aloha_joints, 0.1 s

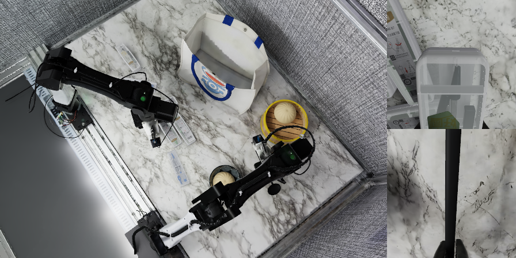R joints -3 130 114 -76 1 -79, 433 -335 74, -2 -1 -100, 97 -25 -2, 6. L joints -50 105 79 -66 0 57, 209 54 79, -2 2 -100, -95 30 3, 43. Camera 146 -298 1167, 15 21 -97, 81 -59 0
[-0.871, 1.828, 1.383, -1.155, 0.007, 0.993, 0.45, -0.060, 2.261, 1.989, -1.320, 0.009, -1.385, 0.07]

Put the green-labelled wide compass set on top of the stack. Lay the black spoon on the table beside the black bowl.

[-0.761, 1.715, 1.315, -1.181, 0.003, 1.074, 0.38, -0.099, 2.174, 1.870, -1.270, -0.006, -1.253, 0.00]
